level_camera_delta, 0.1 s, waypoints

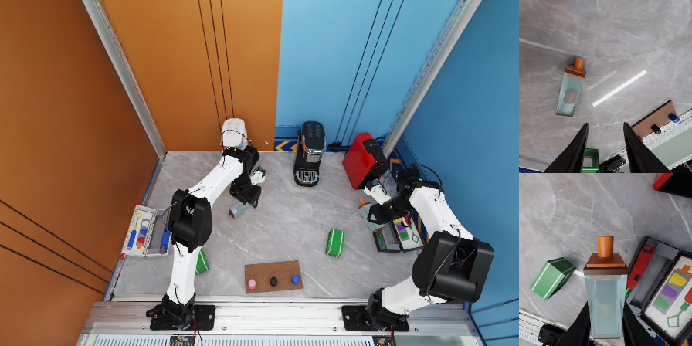R 418 755 420, -17 97 20, 93 9 35, 36. L -39 762 488, 17 98 -7, 82 -18 -54, 47. Camera 877, 0 76 64, 100 0 0

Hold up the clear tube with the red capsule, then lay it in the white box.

R565510497489526475464 L481504518508522509501
